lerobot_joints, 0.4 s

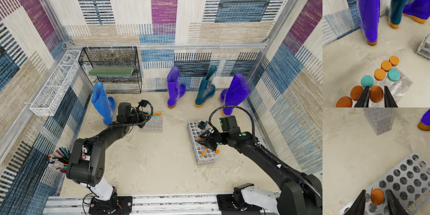R joints 15 69 44 -30 -30 -35, 270 -146 136, 35 61 -71, 87 -50 0, 33. L joints -12 94 55 6 29 18, 428 137 141, 61 -62 -49, -71 -71 1, 20. Camera -114 60 889, 62 0 -78, -2 -100 -1
{"right_j1.pos": 14.8, "right_j2.pos": 68.5, "right_j3.pos": 44.4, "right_j4.pos": -29.5, "right_j5.pos": -30.1, "right_j6.pos": -35.2, "right_grip.pos": 35, "left_j1.pos": -11.7, "left_j2.pos": 94.2, "left_j3.pos": 54.7, "left_j4.pos": 6.2, "left_j5.pos": 29.1, "left_j6.pos": 17.8, "left_grip.pos": 22}

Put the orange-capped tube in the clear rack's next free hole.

{"right_j1.pos": 14.8, "right_j2.pos": 68.5, "right_j3.pos": 44.4, "right_j4.pos": -29.5, "right_j5.pos": -30.0, "right_j6.pos": -35.2, "right_grip.pos": 29, "left_j1.pos": -11.9, "left_j2.pos": 93.8, "left_j3.pos": 54.3, "left_j4.pos": 6.4, "left_j5.pos": 28.7, "left_j6.pos": 17.4, "left_grip.pos": 44}
